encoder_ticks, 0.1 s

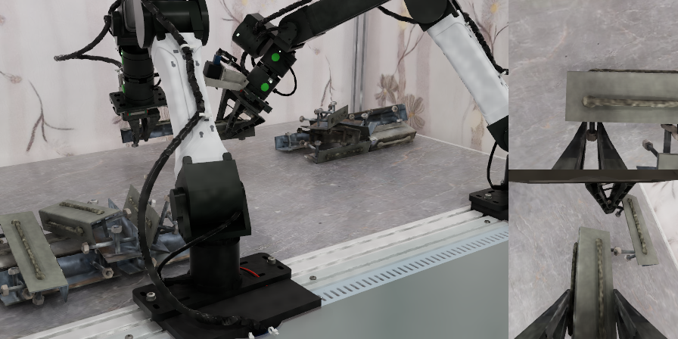R joints 33 127 101 -30 -22 -43, 443 34 100, 26 58 -78, 96 -21 16, 56. L joints -14 133 115 -54 3 -5, 514 188 87, 32 -11 -94, -14 -99 6, 14. Camera -628 649 401, 80 -51 -30, -54 -84 0
2424,3491,3202,1704,1802,1560,56,1888,3558,3356,1436,2081,1989,14

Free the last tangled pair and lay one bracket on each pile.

2425,3463,3203,1731,1785,1553,15,1889,3555,3348,1450,2067,1989,0
